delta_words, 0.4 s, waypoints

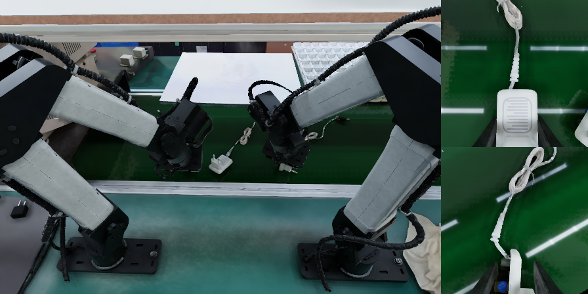R 172 529 516, 28 84 47, 86 0 -51, 39. L -102 532 505, 3 83 56, 100 -1 -3, 39. Camera 554, -1 69 73, 100 2 0

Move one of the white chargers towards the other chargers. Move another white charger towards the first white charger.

R right 3 down 3 away 1 tipaway 1 cw 1 tipright 1 close 34 L left 5 down 5 away 1 ccw 1 tipleft 2 close 14
